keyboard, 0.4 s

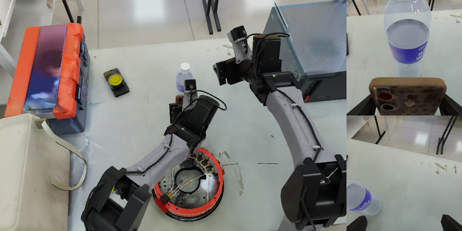R 157 633 535, -32 58 75, 92 1 38, 91. L 29 739 453, -8 54 84, 100 4 8, 74. Camera 877, -2 87 49, 100 2 0

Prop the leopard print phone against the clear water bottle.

L> x41
